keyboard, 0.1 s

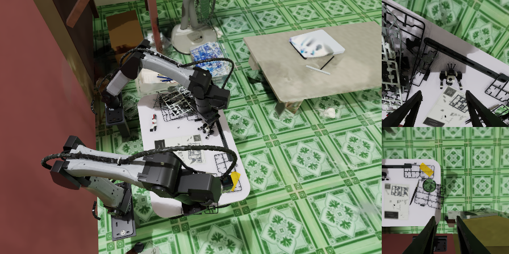R 36 729 207, 39 92 9, 23 -1 -97, 39. L 67 877 599, 14 99 11, 63 0 -77, 78. Camera 1223, 0 85 53, 100 0 0

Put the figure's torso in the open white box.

L> d1 f3 s2
